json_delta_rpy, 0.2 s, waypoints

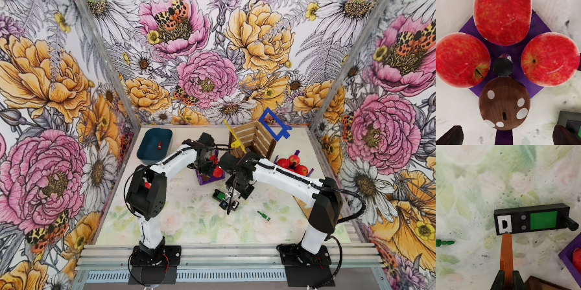R 205 -26 137, 2 7 -100, 63 78 7, 8. L 353 123 95, 21 -10 -97, -43 -90 -1, 81. Camera -138 63 879, 64 -1 -77, 0 -100 1

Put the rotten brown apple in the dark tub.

{"right": {"position": {"x": 2.4, "y": -1.3, "z": -14.2}, "rotation": {"roll": -3.7, "pitch": 0.2, "yaw": 3.6}, "grip": 0.01}, "left": {"position": {"x": -2.5, "y": 0.2, "z": -3.8}, "rotation": {"roll": 0.3, "pitch": 2.0, "yaw": -1.2}, "grip": 0.89}}
